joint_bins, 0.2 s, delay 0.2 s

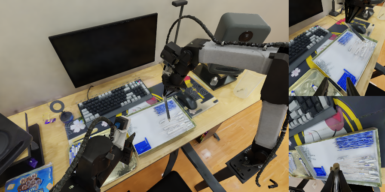R joints 20 113 97 -62 -14 41, 386 -218 134, 11 29 -95, -32 -89 -31, 10. L joints -55 92 49 17 -1 -1, 273 19 168, 54 -73 -43, -80 -59 0, 31. Camera 53 77 644, 56 -30 -77, -48 -88 0

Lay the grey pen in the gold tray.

140 116 109 157 132 163 16 128 128 128 128 128 128 87
